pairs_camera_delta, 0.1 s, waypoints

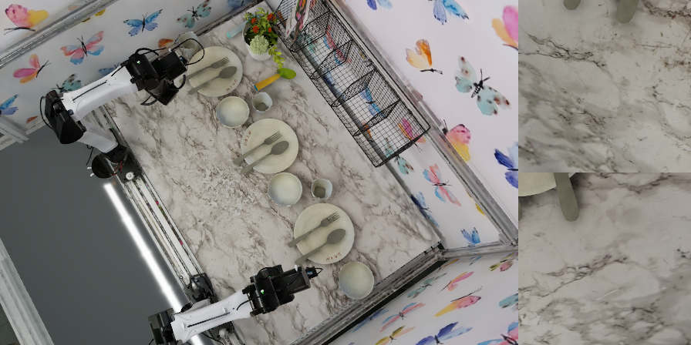R 67 318 1214, 23 14 96, 34 91 -22, 0. L -300 -260 1357, 0 -1 100, 77 64 1, 29. Camera 1445, 0 -23 -97

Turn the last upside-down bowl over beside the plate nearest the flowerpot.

R: position x=+0 y=+0 z=+0 rotation rx=+0.4 ry=-0.3 rz=+0.0 grip=+1 | L: position x=-14 y=-9 z=-2 rotation rx=+2.2 ry=+2.5 rz=-2.0 grip=+1
